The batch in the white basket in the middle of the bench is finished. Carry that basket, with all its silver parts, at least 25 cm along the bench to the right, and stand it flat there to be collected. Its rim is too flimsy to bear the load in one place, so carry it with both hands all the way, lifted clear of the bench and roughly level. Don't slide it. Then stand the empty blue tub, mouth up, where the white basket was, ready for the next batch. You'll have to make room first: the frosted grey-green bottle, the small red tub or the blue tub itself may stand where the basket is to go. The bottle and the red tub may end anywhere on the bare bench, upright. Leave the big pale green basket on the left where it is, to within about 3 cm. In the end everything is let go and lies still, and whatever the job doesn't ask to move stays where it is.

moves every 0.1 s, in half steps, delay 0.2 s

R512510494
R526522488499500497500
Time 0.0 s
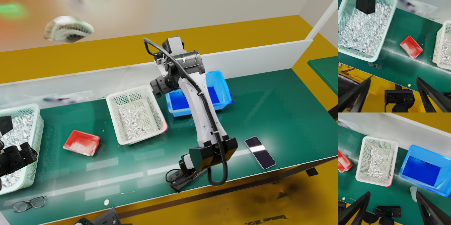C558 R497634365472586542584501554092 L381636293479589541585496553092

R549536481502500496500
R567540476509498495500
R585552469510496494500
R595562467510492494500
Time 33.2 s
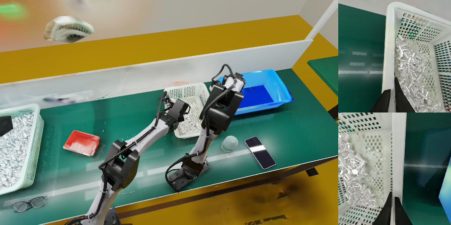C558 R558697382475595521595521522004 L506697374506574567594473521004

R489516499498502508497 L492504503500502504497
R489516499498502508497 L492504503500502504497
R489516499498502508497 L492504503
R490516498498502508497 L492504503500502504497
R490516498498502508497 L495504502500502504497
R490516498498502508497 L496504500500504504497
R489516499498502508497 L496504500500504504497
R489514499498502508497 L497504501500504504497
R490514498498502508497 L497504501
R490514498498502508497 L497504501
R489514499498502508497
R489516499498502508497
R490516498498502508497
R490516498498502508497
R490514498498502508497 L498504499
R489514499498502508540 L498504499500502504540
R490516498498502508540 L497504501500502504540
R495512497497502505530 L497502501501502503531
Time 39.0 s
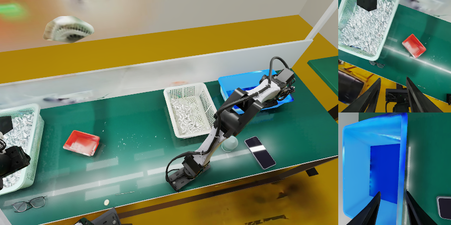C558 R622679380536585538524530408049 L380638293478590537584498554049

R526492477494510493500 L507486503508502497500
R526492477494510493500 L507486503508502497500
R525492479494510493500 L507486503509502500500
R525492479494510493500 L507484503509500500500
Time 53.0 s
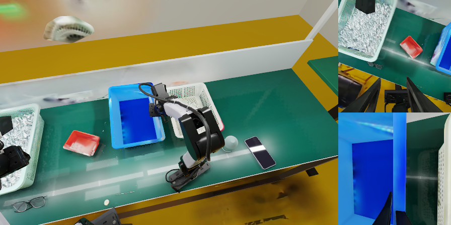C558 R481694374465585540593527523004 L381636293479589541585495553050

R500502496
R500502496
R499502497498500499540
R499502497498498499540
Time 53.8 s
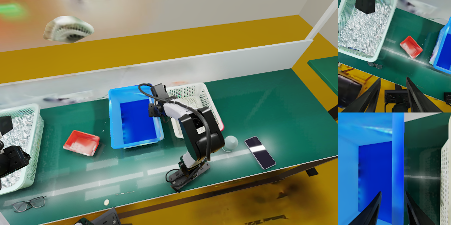C558 R480695373464585539593529522049 L381636293479589541585495553050

R505498504
R505498504
R505454513509498500500
R508412521516498503500
R517376521518498504500
R525352523520498505500
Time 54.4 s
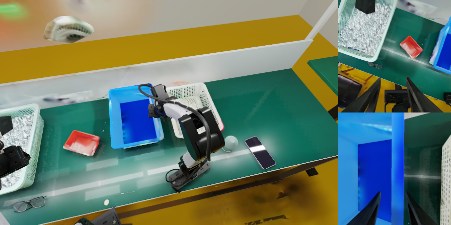C558 R481691372464585538593529522049 L381636293479589541585495553050

R533354515517498501500
R534358512516498499500
R523376513516498499500
R517394515514498498500
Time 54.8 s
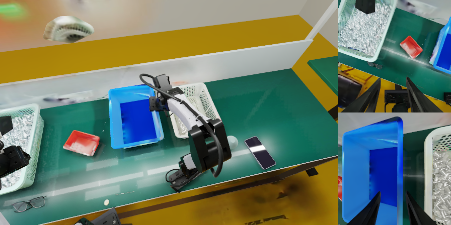C558 R484671371463584540593530522049 L381636293479589541585495553050

R515454509504498495500
R518504504497498492500
R518516504495498491500
R518514504495498491500
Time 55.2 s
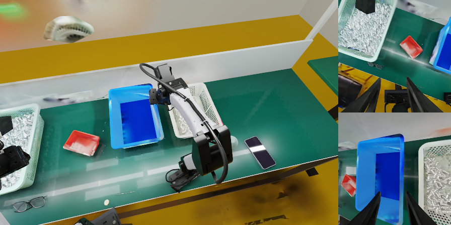C558 R484665372462583542592530523049 L381636293479589541585495553050

R519510502497498492500
R516504503499498493500
R516504503501498494500
R516504503501498494500
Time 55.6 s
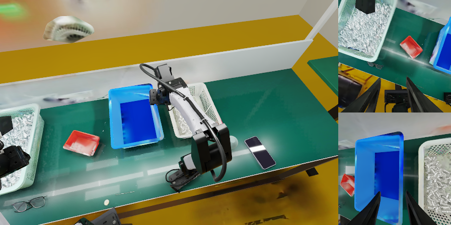C558 R485666372463584540593530523049 L381636293479589541585495553050

R516504503499498493500
R516504503499498493500
R516504503501498494500
R516502503501498494500
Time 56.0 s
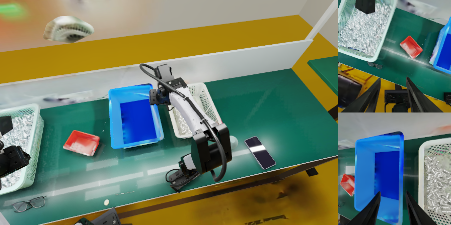C558 R485666372463584540593530523049 L381636293479589541585495553050

R516504503501500494500
R518504504501500494500
R518504504501500494500
R516502503501500494500
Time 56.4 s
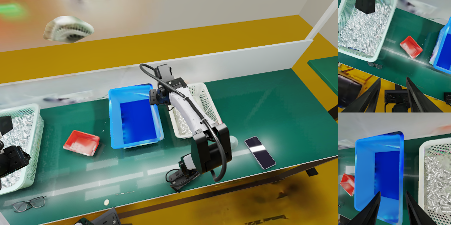C558 R485666372463584540593530523049 L381636293479589541585495553050

R518502504501500494500
R516502503501500494500
R518502504501500494500
R518502504501500494500
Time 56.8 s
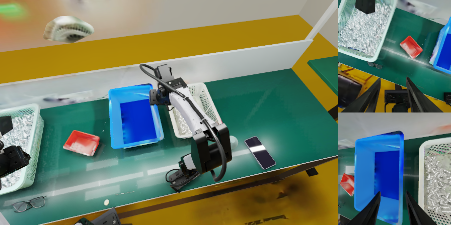C558 R485666372463584540593530523049 L381636293479589541585495553050

R516502503501500494500
R516502503501500494500
R518502504501500494500
R518502504501500494500
R516502503501500494500
R516502503501500494500
R518502504501500494500
done
